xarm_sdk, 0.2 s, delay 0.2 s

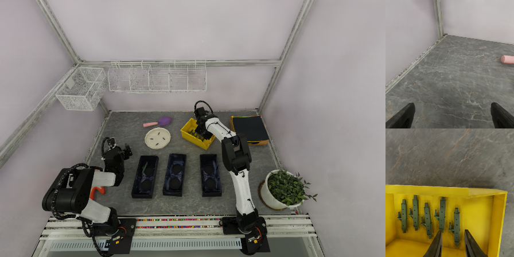R 491 -141 55, 35 -2 -94, -51 -84 -18, 29. L 378 361 96, 87 38 -31, 39 -92 -3, 92. Camera -121 -68 877, 63 0 -78, -1 -100 -1
right.set_servo_cartesian([491.2, -140.7, 54.9, -169.3, -17.9, -34.7])
right.set_gripper_position(267)
left.set_servo_cartesian([377.5, 360.6, 95.8, -174.3, -72.1, 17.4])
left.set_gripper_position(850)

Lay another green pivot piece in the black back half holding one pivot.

right.set_servo_cartesian([494.1, -142.9, 46.9, -168.8, -17.8, -34.3])
right.set_gripper_position(270)
left.set_servo_cartesian([377.6, 360.6, 96.0, -174.4, -72.1, 17.5])
